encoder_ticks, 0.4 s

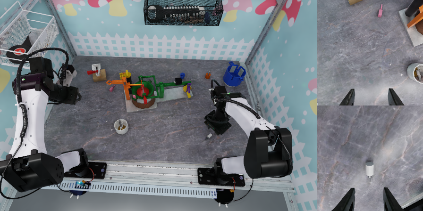R joints 8 75 48 -63 0 56, 195 -275 69, 0 0 -100, -75 -67 0, 37. L joints 16 61 70 -71 12 21, 239 337 228, 49 -7 -87, -13 -99 1, 42. Camera -198 -32 845, 56 2 -83, 5 -100 1
2142,2899,2595,1330,2044,2690,37,2232,2745,2843,1241,2183,2282,42

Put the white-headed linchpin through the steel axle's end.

2141,2920,2541,1400,2044,2688,37,2232,2745,2843,1241,2184,2282,43
